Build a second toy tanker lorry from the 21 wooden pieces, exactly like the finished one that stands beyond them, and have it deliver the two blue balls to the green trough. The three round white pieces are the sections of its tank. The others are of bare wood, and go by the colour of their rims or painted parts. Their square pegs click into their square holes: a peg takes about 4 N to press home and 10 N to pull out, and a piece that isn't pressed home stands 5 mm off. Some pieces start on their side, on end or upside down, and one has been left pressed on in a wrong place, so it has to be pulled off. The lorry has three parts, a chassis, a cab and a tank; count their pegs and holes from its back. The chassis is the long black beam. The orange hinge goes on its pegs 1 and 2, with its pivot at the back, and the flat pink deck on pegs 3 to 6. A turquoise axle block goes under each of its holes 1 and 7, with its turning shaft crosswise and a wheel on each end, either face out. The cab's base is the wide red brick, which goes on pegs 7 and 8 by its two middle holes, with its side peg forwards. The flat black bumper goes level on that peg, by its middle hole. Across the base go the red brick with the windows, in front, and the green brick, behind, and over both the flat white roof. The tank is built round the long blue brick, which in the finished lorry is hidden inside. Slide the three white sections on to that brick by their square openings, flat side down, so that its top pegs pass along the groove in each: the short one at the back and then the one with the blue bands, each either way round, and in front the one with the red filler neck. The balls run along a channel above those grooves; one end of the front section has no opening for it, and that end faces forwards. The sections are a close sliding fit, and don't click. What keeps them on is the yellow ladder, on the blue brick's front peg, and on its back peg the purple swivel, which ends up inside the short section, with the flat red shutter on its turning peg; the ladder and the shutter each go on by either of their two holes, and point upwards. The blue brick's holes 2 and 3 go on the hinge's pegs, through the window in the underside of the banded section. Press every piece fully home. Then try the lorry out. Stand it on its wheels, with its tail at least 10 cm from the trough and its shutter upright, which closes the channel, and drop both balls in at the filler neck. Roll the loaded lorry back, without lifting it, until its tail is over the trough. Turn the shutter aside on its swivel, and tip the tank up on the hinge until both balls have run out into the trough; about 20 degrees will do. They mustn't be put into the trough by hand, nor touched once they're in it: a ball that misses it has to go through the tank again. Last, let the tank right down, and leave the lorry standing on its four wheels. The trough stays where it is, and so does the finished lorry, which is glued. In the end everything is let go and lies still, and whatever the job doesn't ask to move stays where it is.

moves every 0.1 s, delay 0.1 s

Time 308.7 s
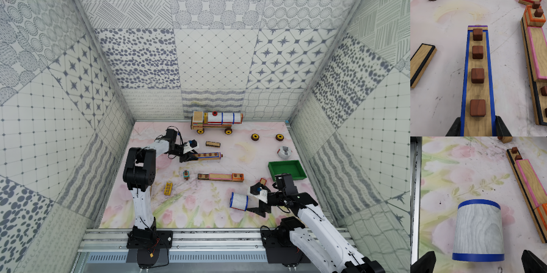C550 R554699316424563519523498597087 L493708381582556506507500400031

R501503501
hold
hold
hold
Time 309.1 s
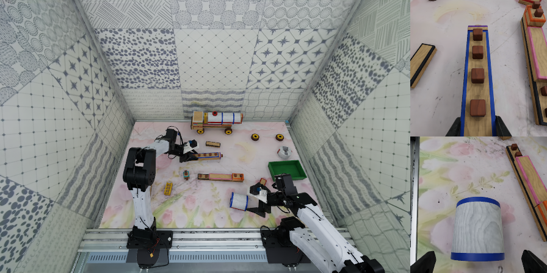C550 R555700316425563519524498597087 L493708381582556506507500400031

hold
R498506500
R495512501499500499500
R492520502
R489521505
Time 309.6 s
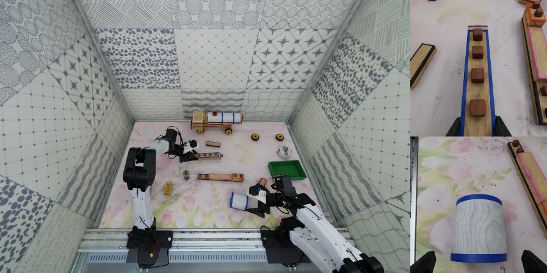C550 R554703316425564518523500597087 L493708381582556506507500400031

R492514507
R492510510504502501500
R493507511504502502500
R492508508503501501500
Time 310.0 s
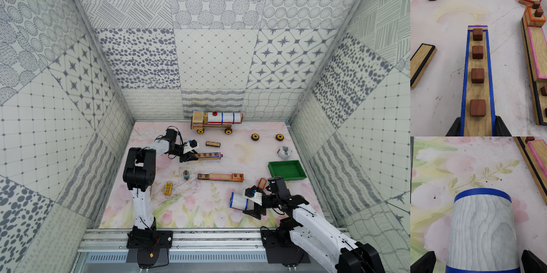C550 R552709316426565517523501597087 L493708381582556506507500400031

R493506508503501501500
R494503508504501501500
R495503508504501501500
R495504507503501501500
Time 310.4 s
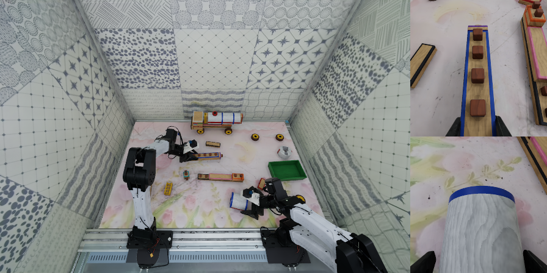C550 R550713317426565518524501597087 L493708381582556506507500400031

R494504506
R495503505
R496499505503500501500
R498498505503500501500
